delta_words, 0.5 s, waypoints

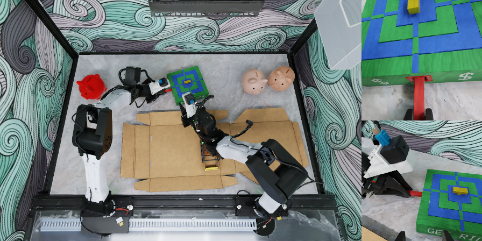R 14 772 364, -44 31 84, 89 0 46, 33. L -88 866 470, 69 63 35, 31 18 -93, 10. Camera 893, 0 94 35, 100 0 0

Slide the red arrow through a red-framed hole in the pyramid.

R right 0 tipaway 0 open 1 L right 1 up 1 tipaway 0 open 16
